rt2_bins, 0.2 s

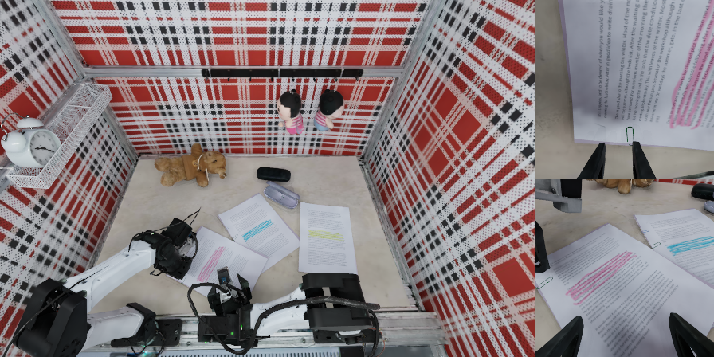R 126 65 76, 83 30 -48, 34 -94 0, 79. L 178 233 45, 6 1 -100, -36 -93 -3, 25. Camera -112 -52 899, 63 -2 -78, -2 -100 1

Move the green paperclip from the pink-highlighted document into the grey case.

0 128 128 128 128 128 128 38 129 128 128 129 128 128 185
